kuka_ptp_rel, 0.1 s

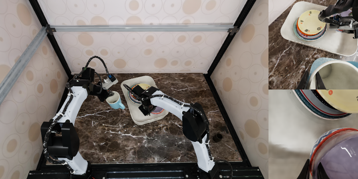R joints 44 125 106 -65 18 5, 363 -42 84, 28 -16 -95, 55 -78 29, 14. L joints -3 96 86 -50 34 44, 398 183 216, 37 -59 -71, -84 -54 1, 13. Camera -116 67 894, 62 -2 -78, -2 -100 1

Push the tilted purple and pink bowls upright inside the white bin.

R: PTP_REL {A1 0.01, A2 0.10, A3 0.03, A4 -0.17, A5 -0.06, A6 0.07}
R: GRIP(0.0)
L: GRIP(0.0)
